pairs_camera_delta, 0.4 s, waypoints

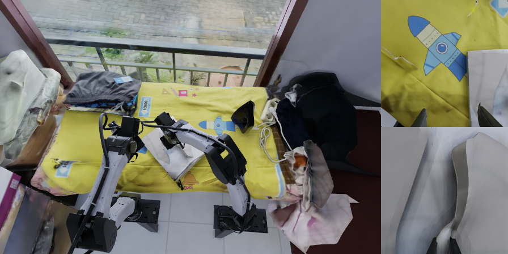R -94 68 1047, -16 20 97, 79 -55 25, 10. L -251 83 898, -21 9 97, 77 -60 22, 51. Camera 976, 2 -51 -86

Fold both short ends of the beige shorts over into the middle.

R: position x=-1 y=+7 z=+5 rotation rx=+0.3 ry=+0.9 rz=-0.6 grip=-4 | L: position x=-2 y=-1 z=+0 rotation rx=+0.5 ry=-0.8 rz=-0.1 grip=+1
